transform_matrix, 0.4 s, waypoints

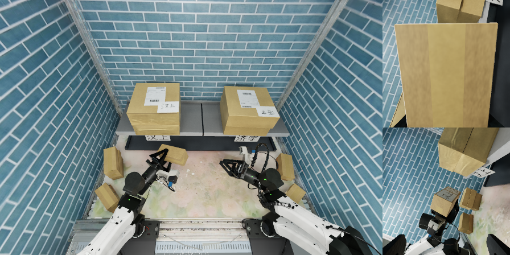R 215 -85 261, 45 88 14, 40 -6 -92, 91. L 256 162 256, 80 -60 11, -6 -26 -96, 60. Camera -103 70 881, 64 -2 -77, -1 -100 2
right matrix: 0.803 0.395 0.445 0.215 -0.462 -0.058 0.885 -0.085 0.376 -0.917 0.136 0.261; gripper: 0.091
left matrix: -0.603 -0.059 0.795 0.256 -0.760 -0.259 -0.596 0.162 0.241 -0.964 0.112 0.256; gripper: 0.060

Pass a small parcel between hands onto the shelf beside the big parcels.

right matrix: 0.803 0.395 0.446 0.215 -0.462 -0.058 0.885 -0.085 0.376 -0.917 0.136 0.261; gripper: 0.092
left matrix: -0.838 0.323 0.439 0.258 -0.480 -0.059 -0.875 0.055 -0.257 -0.944 0.204 0.287; gripper: 0.019
